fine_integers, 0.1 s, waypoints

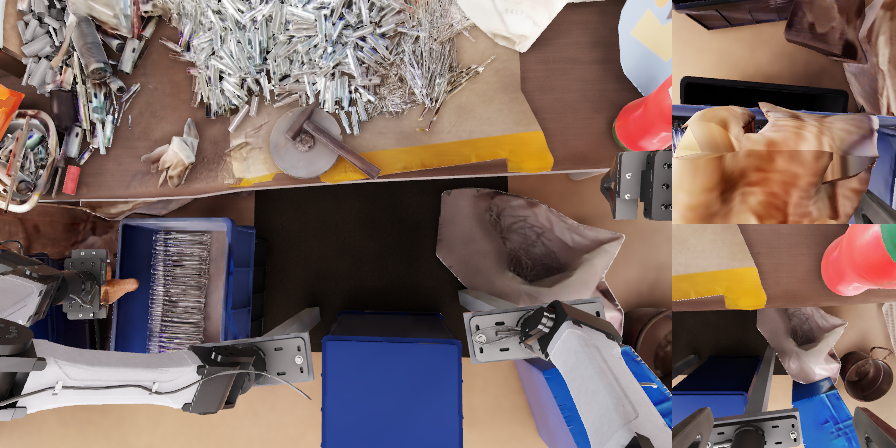R 188 -331 200, 19 -3 -98, -13 -99 1, 91. L 177 578 -103, 3 23 -97, 99 -12 0, 87. Camera 146 -23 699, 10 11 -99, -14 -98 -13
18751,-33072,19974,30986,-2060,3065,9112,17695,57844,-10328,-22238,-19738,-2632,8741

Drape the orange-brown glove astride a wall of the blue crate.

18762,-33074,19986,30903,-2064,3112,9199,17858,58781,-15665,-19814,-17735,-6322,8358
